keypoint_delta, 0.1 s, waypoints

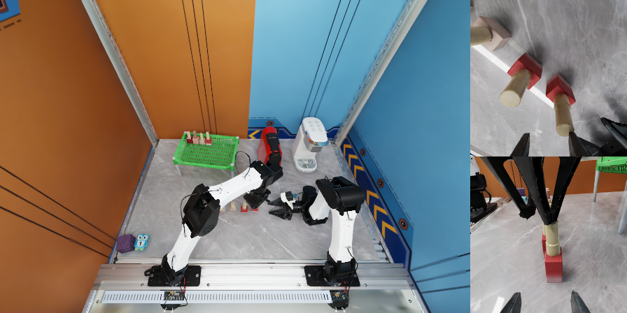R 162 850 392, -100 7 0, 1 5 100, 42. L 85 795 387, -3 100 2, 74 1 67, 33. Camera 892, 0 77 64, 100 1 0

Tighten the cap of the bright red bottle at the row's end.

R501494501500499505500495496 L500491489515494515491501536
